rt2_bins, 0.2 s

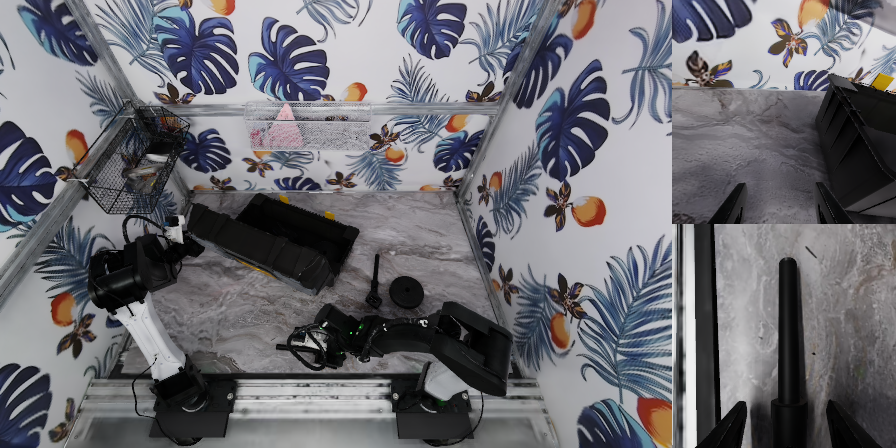R 114 -7 24, 5 55 -83, 99 -11 -1, 59. L 488 406 82, 88 -44 -19, -38 -88 26, 50. Camera -125 -60 894, 63 0 -78, 0 -100 0

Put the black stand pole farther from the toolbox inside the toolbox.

0 127 127 123 126 129 128 203 128 128 128 128 128 128 118
